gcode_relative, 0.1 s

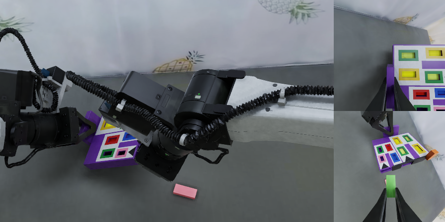R 202 21 157, 39 19 -90, 81 -54 24, 18. L 320 154 58, 39 -65 -65, -28 -76 58, 12. Camera -183 35 808, 58 -4 -81, -7 -100 0

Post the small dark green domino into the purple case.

T1 G91 G1 X1.6 Y4.0 Z-2.5 A-0.2 B0.1 C0.0 S0.0
T2 G91 G1 X0.0 Y0.0 Z0.0 A0.0 B0.0 C0.0 S0.0
